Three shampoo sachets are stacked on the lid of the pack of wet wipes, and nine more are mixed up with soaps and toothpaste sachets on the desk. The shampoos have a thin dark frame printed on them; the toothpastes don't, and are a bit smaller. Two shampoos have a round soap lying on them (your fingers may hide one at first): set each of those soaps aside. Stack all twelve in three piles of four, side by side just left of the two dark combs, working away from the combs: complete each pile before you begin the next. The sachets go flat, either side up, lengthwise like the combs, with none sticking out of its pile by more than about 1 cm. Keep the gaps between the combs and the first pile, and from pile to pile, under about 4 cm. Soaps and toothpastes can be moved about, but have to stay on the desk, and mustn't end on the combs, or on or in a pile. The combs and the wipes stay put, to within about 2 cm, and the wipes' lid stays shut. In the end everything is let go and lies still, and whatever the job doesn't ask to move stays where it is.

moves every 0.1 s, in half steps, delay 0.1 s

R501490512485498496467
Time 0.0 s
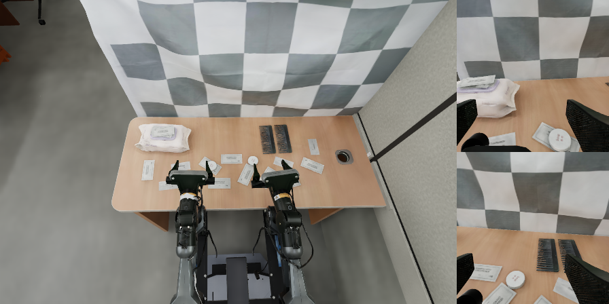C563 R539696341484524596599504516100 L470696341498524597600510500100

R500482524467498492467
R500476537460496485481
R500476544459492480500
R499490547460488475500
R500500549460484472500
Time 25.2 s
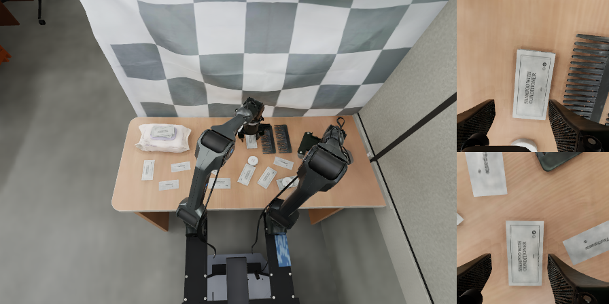C563 R593728353498600499545502589061 L525723381501600499598499518060

L430486457500462500500
L435492460500466500500
L435494460502464499500
L433494457503464500500
L438494461503466500500
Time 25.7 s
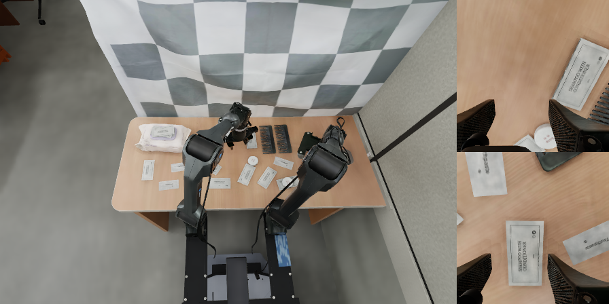C563 R593728353498600499545502589061 L512722372501600498591500542060

L435492460503466500500
L431494458503464500500
L435494460503466500500
L434500459503464500500
L435502460503466500500
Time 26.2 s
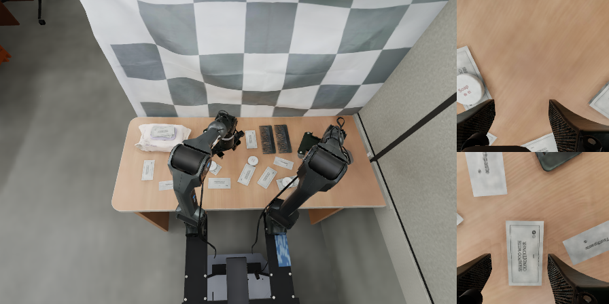C563 R593728353498600499545502589061 L501722363502600498580500561060

L439504463501468502500
L457502477501480502500
L464506481501484502500
L468508483503486500500
L468510483503484500500
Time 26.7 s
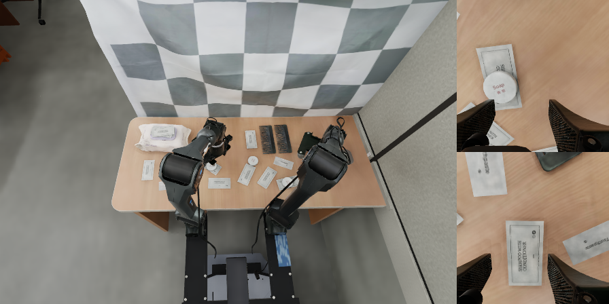C563 R593728353498600499545502589061 L492723356502600499567500574060

L470508485501486502500
L475506489501488502500
L479504491501490502500
L479504491501492502500
L479504491501492502500
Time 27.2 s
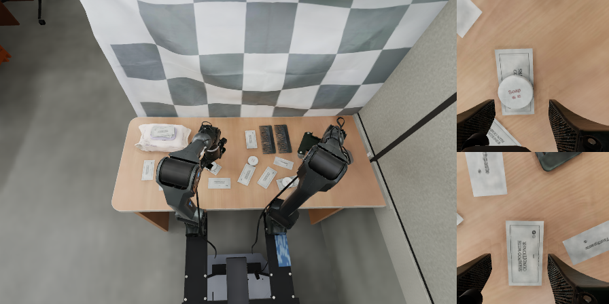C563 R593728353498600499545502589061 L488725354502600499560500580060

L479504491501492502500
L483502493501494502500
L488500497
L492498499
L493498500
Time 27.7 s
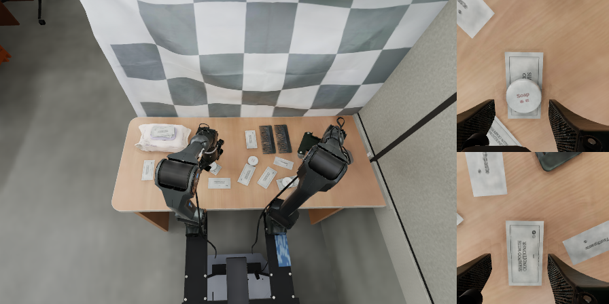C563 R593728353498600499545502589061 L486726353502600499557500582060

L493498500
L493498500
L493498500
L494500499
hold
hold
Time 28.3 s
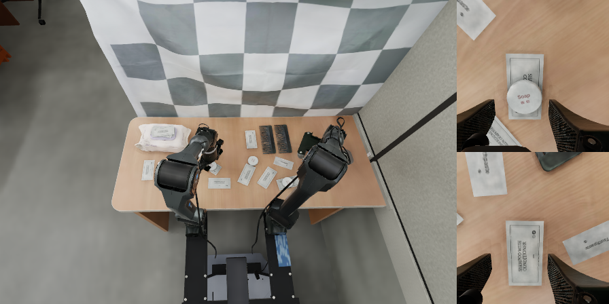C563 R593728353498600499545502589061 L485725353502600499557500582060

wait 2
R506510501 L501508502
R508518501 L500516503
R507522503 L500520503
R508526501 L501522502
R504520499 L500516500
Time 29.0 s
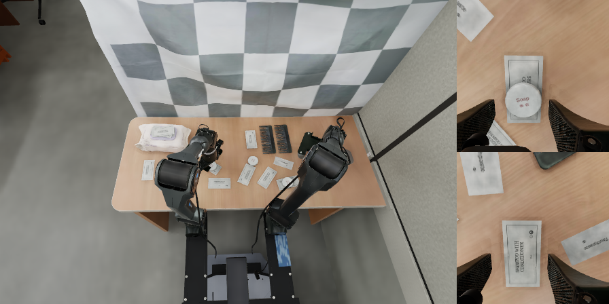C563 R594730354499600500546501589061 L485727353502600501557499582060

R502522496 L500516500
R502522496 L500518500
R501526494 L499522498
R498524494 L500520497
R497520492 L500514497
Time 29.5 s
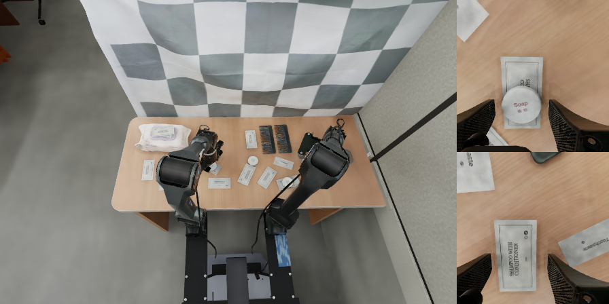C563 R595732355499600500546500589061 L485729354502600501557499582060

R495516489 L500510497
R495514489 L499506498
R495514489495498503500 L499506498
R496512491 L500506497
R498508494 L500506497
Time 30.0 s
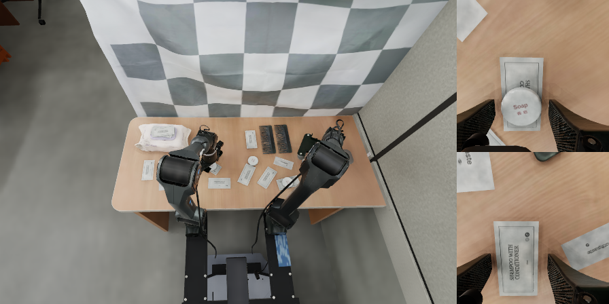C563 R595734354498600499546502589061 L485730353502600500557499582060

R499504496 L500504497
R500500500
hold
hold
R500500500500500500475 L500500500500500500476
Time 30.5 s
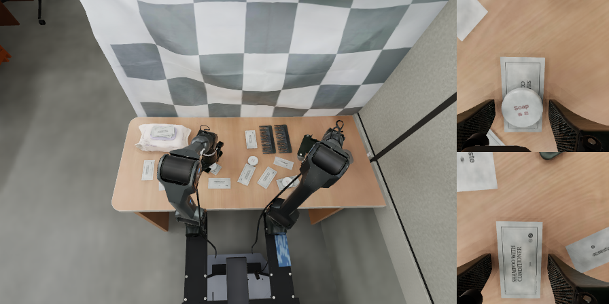C563 R595734353498600499545502589061 L485731353501600500557499582060

R500500500500500500475 L500500500500500500476
R500500500500500500486 L500500500500500500487
R500500500500500500491 L500500500500500500494
R500500500500500500491 L500500500500500500494
R500500500500500500491 L500500500500500500494
R494476502501506502490 L497488500500500500504
R487452507501512502490 L496476498
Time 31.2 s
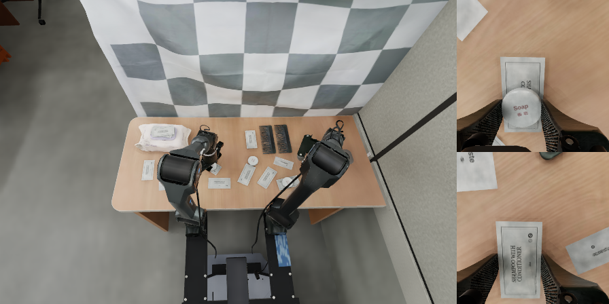C563 R595734353498600499545502589046 L485731353501600500557500582042

R466438517503524500490 L490470493
R448432527503534500490 L483466490
R440442530503536500490 L481472487
R432462532501538502490 L476478480
R422476536501540502490 L471484474
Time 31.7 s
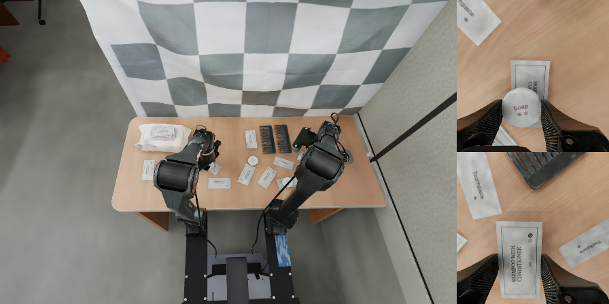C563 R587725357499600499560502580045 L482726352502600501556498583042

R425484536501538502490 L470488472
R422488536502538503490 L471492474
R421488537502540503490 L471494474
R424488535502538503490 L475496476
R421488537502540503490 L478498476
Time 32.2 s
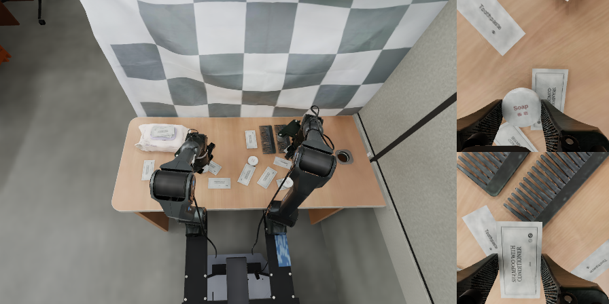C563 R572724364499600499578501563045 L476725348502600501556499583042

R419492538502540503490 L480500480
R422494536502538503490 L482502481
R420494535500540503490 L485502486
R416494538500540503490 L488502487503502500500
R421492534500538503490 L490500490
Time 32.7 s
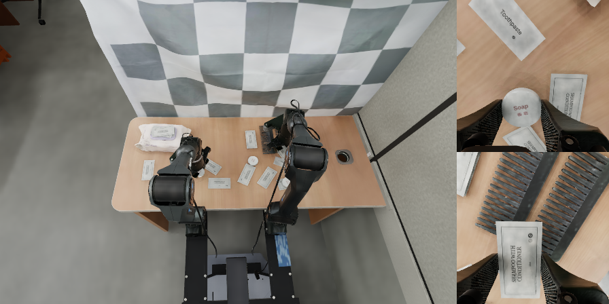C563 R557724371500600499591501542045 L472726344501600499556500583042

R420494535501538504490 L491500494
R423496533501538504490 L492500499
R426498531501538504490 L494500499
R446496521500528503490 L496498501
R454500518500522503490 L498496501
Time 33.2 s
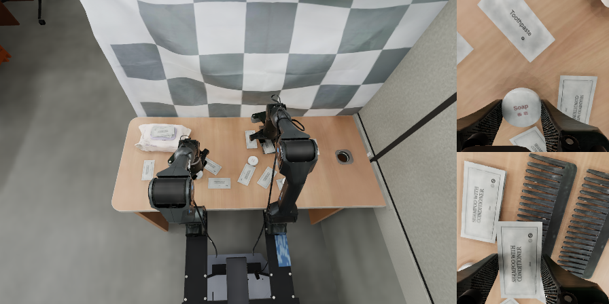C563 R543724377500600500598500521045 L471727342501600499556500583042

R460500516500520503490 L498496501
R460502516501518502490
R463500514501518502490
R468498513501514502490
R472498513502512503490
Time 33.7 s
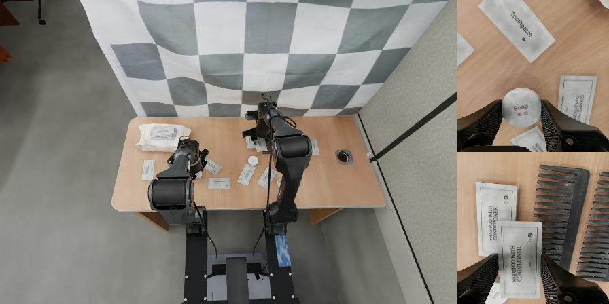C563 R537726379500600499599500511045 L471727342501600500557499582042

R475498513502510503490
R477498512502510503490
R474496511500512503490
R477494509501510502490 L499500498
R483494507501506502490
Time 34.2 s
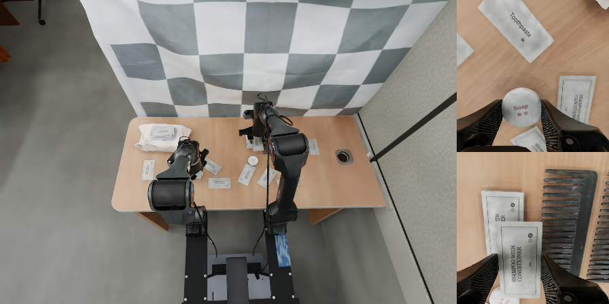C563 R534727380500600499600500506045 L471727342501600500557499582042

R488494504
R491492504
R491492504
R491492504
R492494503
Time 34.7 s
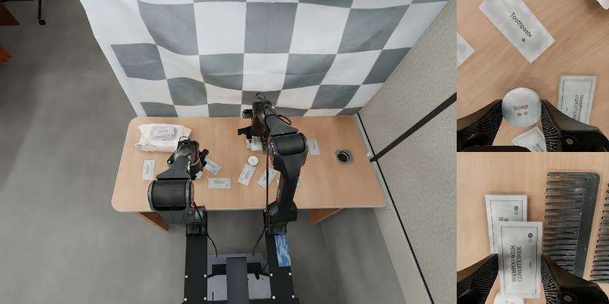C563 R533727381500600500600500505045 L470727342501600500557499582042

R496496501
hold
hold
hold
hold
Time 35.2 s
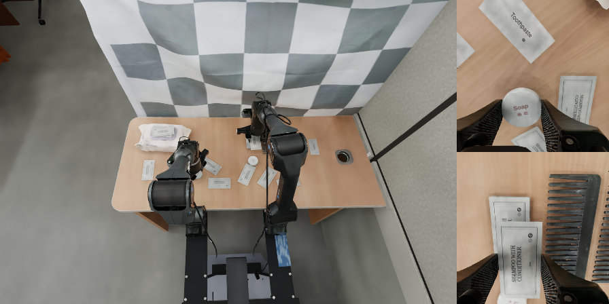C563 R532726381500600500600500504045 L470727342501600500557499582042

hold
R492506513 L500508500
R487510519 L501514502
R483514524 L501516502
R485514520 L500516500
R487514517 L499514498
R490512514 L499514498
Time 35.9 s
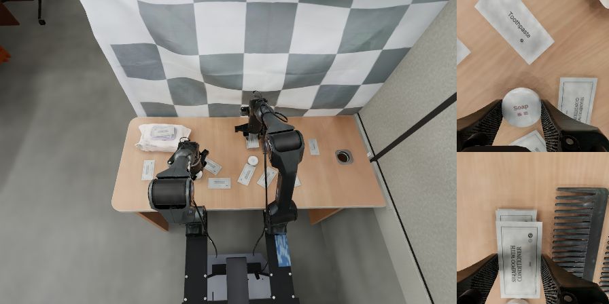C563 R530728386499600500600500504045 L470728342501600502557498582042

R494508509 L499512498
R496510505 L500514500
R498514504 L502518499
R497518502 L500522497
R497514502 L500516497
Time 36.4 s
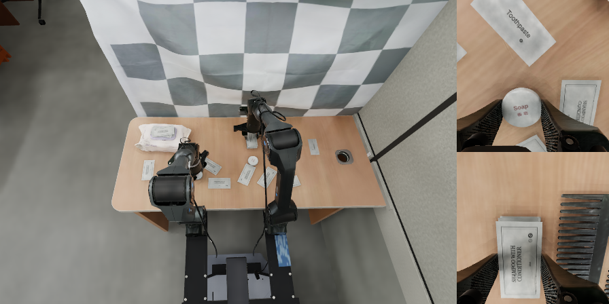C563 R529730386500600499600500504045 L470731343501600502557498582042

R497508502 L499510498
R500504503 L500506500
R500504503 L500506497
R500504503 L500504497
R500504503 L500504497
R500504503 L499504498
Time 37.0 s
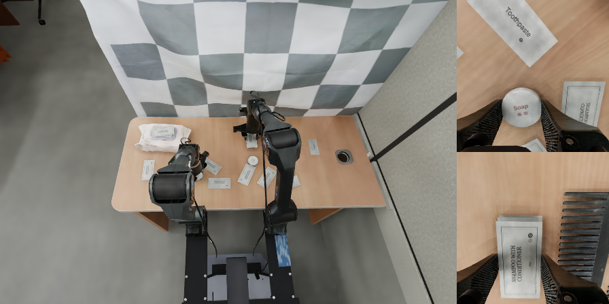C563 R529731386500600498600500504045 L470732343501600501557498582042

R500504503
hold
hold
hold
hold
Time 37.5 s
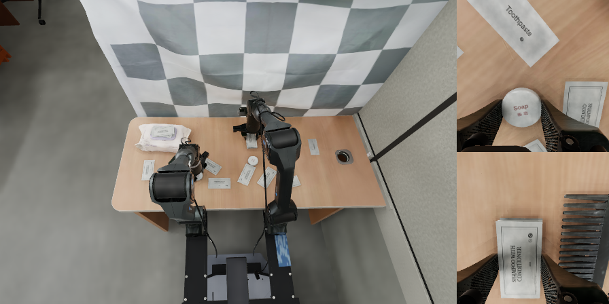C563 R529731387500600499600500504045 L470732342501600501557499582042

hold
R502500499498500501516 L500500500500500500519
R502500499498500501516 L500500500500500500519
R502500499498500501512 L500500500500500500512
hold
hold
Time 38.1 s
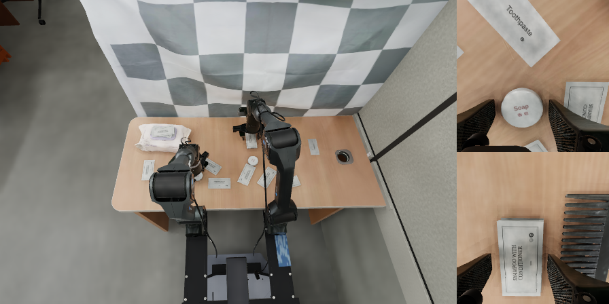C563 R528731387499600499600501503061 L470732342501600500557499582060

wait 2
R498478494500492500500 L496476501500506500500
R492456489500484500500 L490454503500514500500
R480450472500470500500 L465440506501526502500
R471450459503460500500 L443440506498536501500
R472464464503466500500 L451456503498530501500
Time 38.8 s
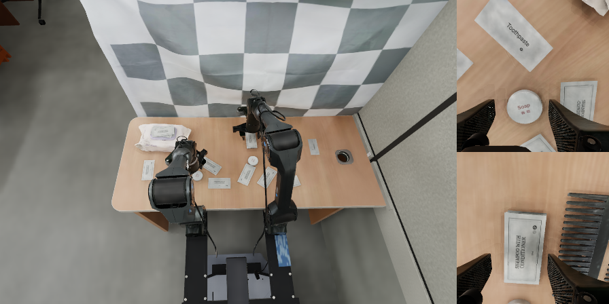C563 R527725384499600500599501516061 L465725344501600501566498575060

R470482450500464500500 L444472504498534501500
R467492443499460498500 L433484506498536501500
R473494453499468498500 L446490507500530500500
R468494449500464500500 L441494507498532501500
R463494445503458500500 L434496508497534500500
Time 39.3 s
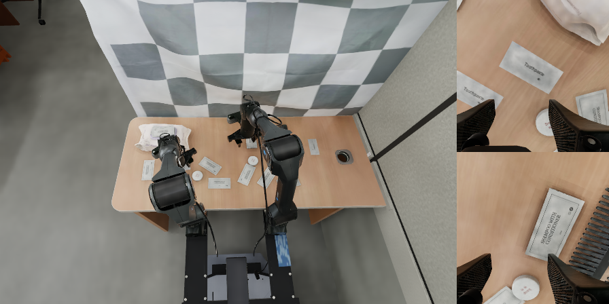C563 R521723375499600498593501537061 L454722345500600501579499561060

R459496436503452500500 L424496510497540500500
R453498435503448500500 L421494510497542500500
R452498436503448500500 L425496509497540500500
R455496437504448502500 L427496508497538500500
R455496437504448502500 L433498509499536498500
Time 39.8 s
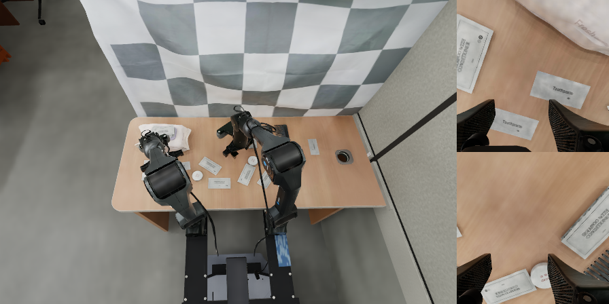C563 R513723361500600497573502568061 L437723347500600500593500537060

R453496435504448502500 L434498508499534498500
R453498435504450502500 L441502507500532500500
R455498434502450503500 L446504507499530498500
R456500435501450502500 L451508508499526498500
R456504435501448502500 L454508508500524500500
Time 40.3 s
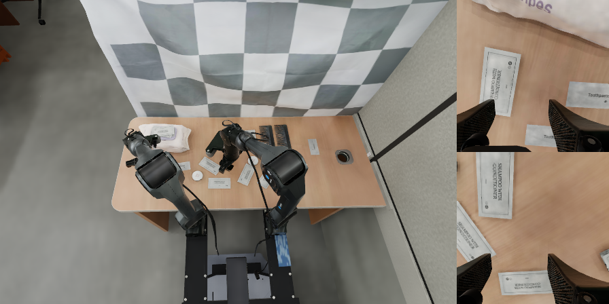C563 R505722349500600497548502588061 L425724348500600500598500518060

R469502456504466502500 L472504505500516500500
R474508460504468502500 L479502505500514500500
R474510464504472502500 L482502506500512500500
R476512463501470502500 L479502505500510500500
R483508476501478502500 L485500503500508500500
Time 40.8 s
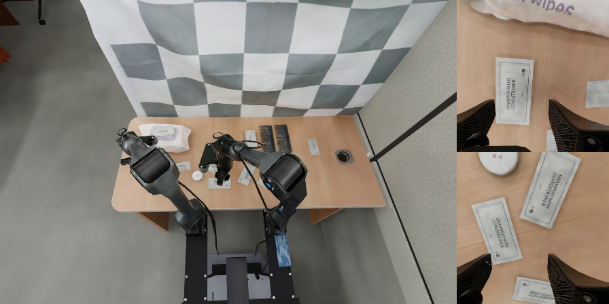C563 R499724340500600497524502597061 L419726348501600499600500507060

R485508479501482502500 L489500505
R487510482502484503500 L493498505
R489512481502484503500 L493498505
R489512481501484502500 L493496505501504502500
R488510484501486502500 L492496506
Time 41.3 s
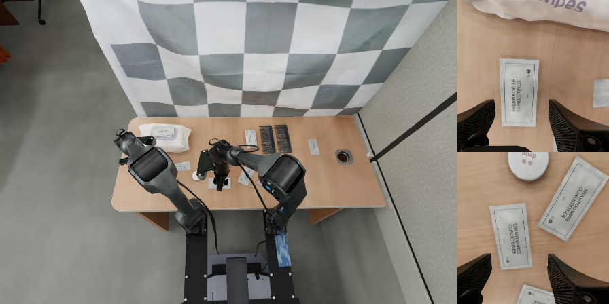C563 R497726336500600498510502599061 L418727348501600498600499504060

R488510484501488502500 L492496506
R491512484501488502500 L492496506
R492512486500490500500 L493496505
R496508491500494500500 L493496505
R498506494 L493496505
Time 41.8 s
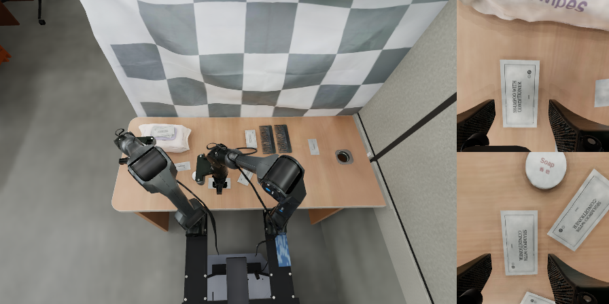C563 R495727333499600498503502600061 L417727348501600498600499503060

R499506496 L495496506
R500506497 L496496505
R500504497 L498498504
R500504497
hold
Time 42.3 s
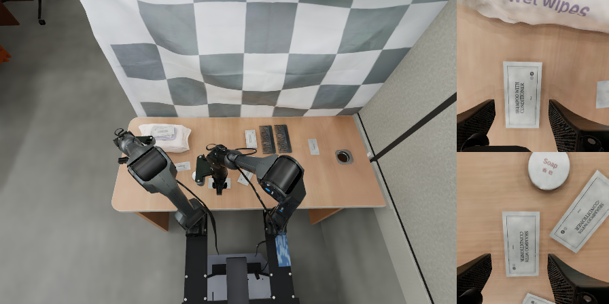C563 R495727333499600498503502600061 L417727349500600499600500503060

hold
hold
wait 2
R497512500500498500500
R493520500
R491526501502496499500
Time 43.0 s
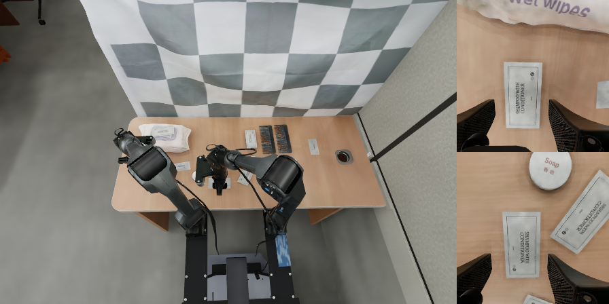C563 R495728333499600498503502600061 L417727349500600499600500503060

R491522501
R494514502
R498512501
R500514503
R500518503
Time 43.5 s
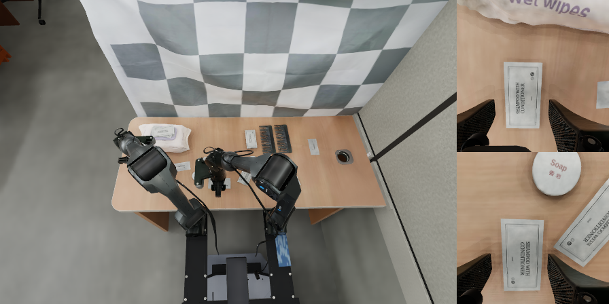C563 R493733333500600498501502600061 L417727349500600499600500503060

R500518503
R501512502
R501506502
R501504502
R501504502
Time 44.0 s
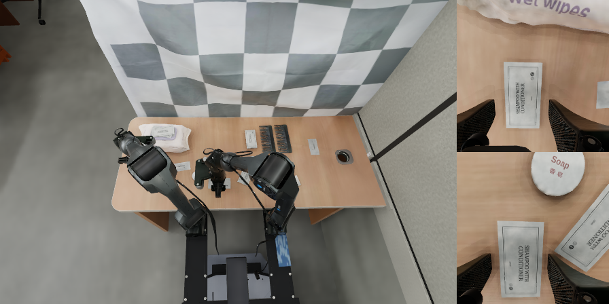C563 R493734333499600498501502600061 L417727349500600499600500503060

R503504500
R503504500
R503504500
R503504500
R503504500500500500475
R503504500500500500475
R504504499499500498486
R505504497499500498491
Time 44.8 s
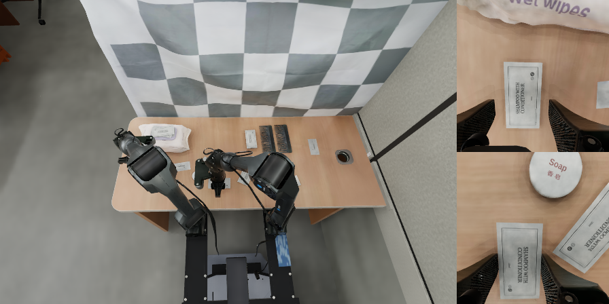C563 R492734333499600499501501600046 L417727349500600499600500503060

R503504498499500498491
R503502498499500498491
R508482501499510498490
R512460506499518498490
R520446520499532498490
R527434537500544500490
R530436552501552502490
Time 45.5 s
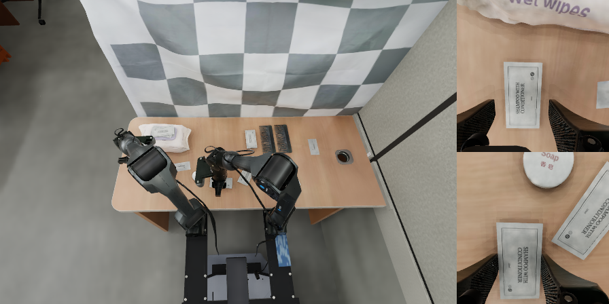C563 R495731334500600498510502599046 L417727349500600499600500503060

R535440559502554503490
R540456563504554502490
R542468566504552502490
R544478569503552500490
R546480571503552500490
